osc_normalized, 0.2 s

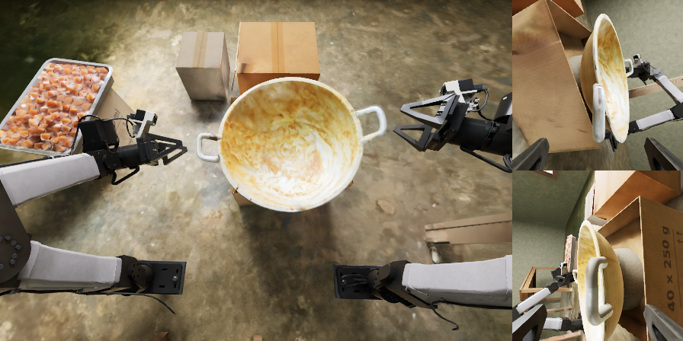R 368 -332 365, 50 80 -34, 4 -42 -91, 92. L 336 221 275, 30 -94 -14, -28 -23 93, 92. Camera 93 2 762, 34 2 -94, 2 -100 -1

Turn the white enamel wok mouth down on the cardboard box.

[0.000, 0.002, 0.001, 0.002, -0.008, -0.004, -1.00, -0.001, -0.002, 0.001, 0.001, 0.005, -0.003, -1.00]
